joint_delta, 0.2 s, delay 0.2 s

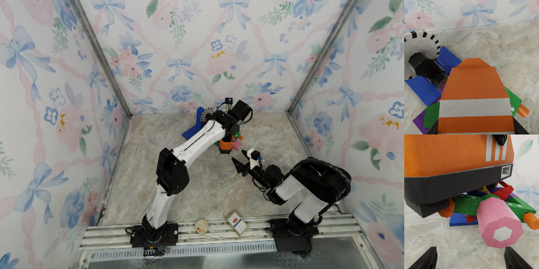R joints 35 98 10 88 -1 0, 300 -93 146, 81 59 -1, 59 -81 -1, 66. L joints -48 121 124 -56 -30 -34, 419 -30 256, 72 -6 -69, -8 -100 1, 58. Camera -123 113 859, 62 -3 -78, -5 -100 1

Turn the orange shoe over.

R498499500507495499499 L501503505494500500459
